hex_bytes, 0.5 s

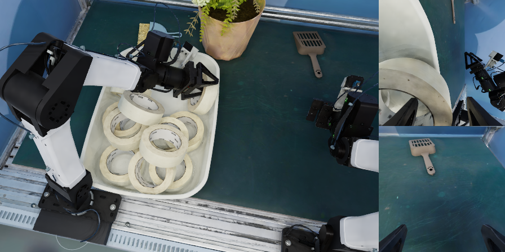R 407 668 421, 29 53 79, 95 -5 -31, 93. L 54 639 471, 89 46 8, 46 -87 -14, 63. Camera 746, 0 88 47, 100 0 0

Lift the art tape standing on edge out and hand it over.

80080080080080080001B8008048018027FA800FFF
